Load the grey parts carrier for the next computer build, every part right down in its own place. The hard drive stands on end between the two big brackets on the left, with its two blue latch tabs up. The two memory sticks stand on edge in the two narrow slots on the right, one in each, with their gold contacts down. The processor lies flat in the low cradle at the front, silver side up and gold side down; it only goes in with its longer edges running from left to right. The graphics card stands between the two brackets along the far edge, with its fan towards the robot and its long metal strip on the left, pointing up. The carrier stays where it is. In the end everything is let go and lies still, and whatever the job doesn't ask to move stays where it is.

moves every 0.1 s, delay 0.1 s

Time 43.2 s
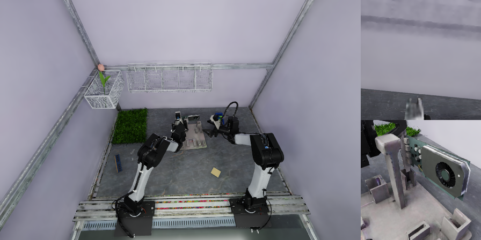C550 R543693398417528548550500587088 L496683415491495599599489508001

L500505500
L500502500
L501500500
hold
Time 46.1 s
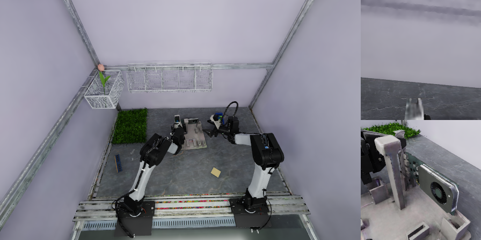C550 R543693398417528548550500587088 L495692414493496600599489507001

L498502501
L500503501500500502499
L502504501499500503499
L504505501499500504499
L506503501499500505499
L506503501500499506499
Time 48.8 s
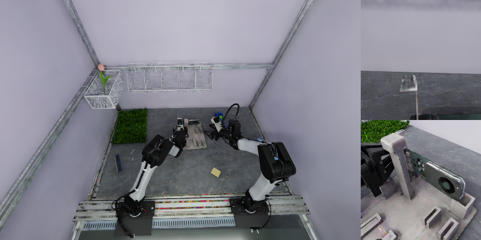C550 R544689388427539557564509576073 L498697410494499600600496506011

R510526477479516497500 L491471469504499497500
R510526477480516496500 L492468470504502495500
R510527474479517496500 L492472467503504495500
R508525475481514496500 L492480470501504496500
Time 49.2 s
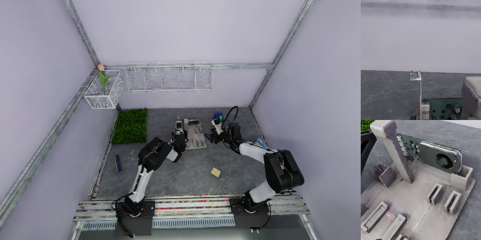C550 R546691381438550560575518563073 L497691399495498600600494505011

R509523473481516496500 L498474470501509493500
R511524471479518496500 L502472469501514491500
R511526465476520495500 L503472465499520489500
R512526463475521495500 L508471464499523488500
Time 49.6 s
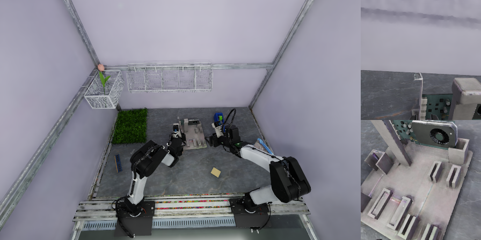C550 R546692374447560560583524550073 L496683390503496600599487497011

R514527462474522494500 L512474465498526488540
R516528462474523494500 L513480465496526489540
R516525462475523493500 L513484464495527489537
R516521464476523493500 L513485463495527490516
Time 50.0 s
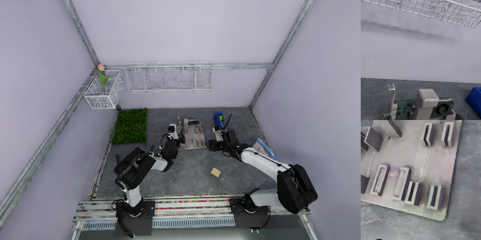C550 R548697362461575553592529526073 L499670379527491596591471472057

R515517465477523493500 L512486463495527490509
R515515466478523494500 L511486463495527490500
R515515464478523493500 L510486462495528490500
R516515463478523493500 L510487461495528490500
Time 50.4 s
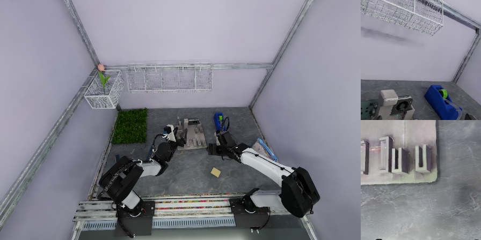C550 R549699354472585544596528506073 L502663370545487588579461453065

R515514463478523493500 L511487460495528490500
R516515462477523492500 L511487460495528491500
R516515462477523492500 L511487459495527491500
R516516461477523491500 L509486459495527491500
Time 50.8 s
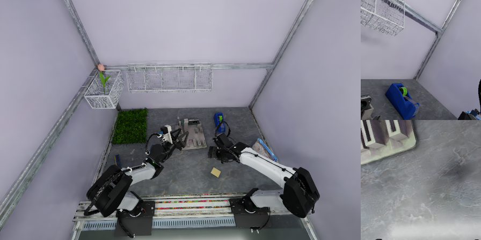C550 R551700343482594530595524481073 L505653359565478572556450434065

R516518460476523490500 L509487459495527491500
R516517459476522490500 L508487460495527491500
R515516461477521490500 L507487461496526491500
R514514463479519491500 L506487464497523491500
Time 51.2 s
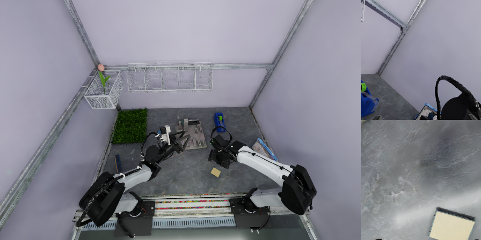C550 R553702335491598516591515462073 L508647350577473558536443426065

R512512467481516492500 L503487468498520492500
R511510475485511493500 L500492476499514495500
R509508482489507494500 L499493478500511496500
R507507487492504495500 L498494480500509496500
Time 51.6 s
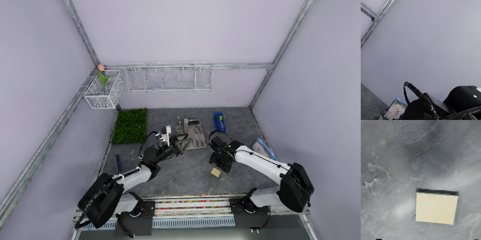C550 R555703329495600505585507448073 L511642343583467544517439422065

R507507490494502495500 L498494482500509496500
R506507491494501495500 L498496483500508497500
R506507492495501495500 L498497484500507497500
R506506493495501495500 L499497485500507498500
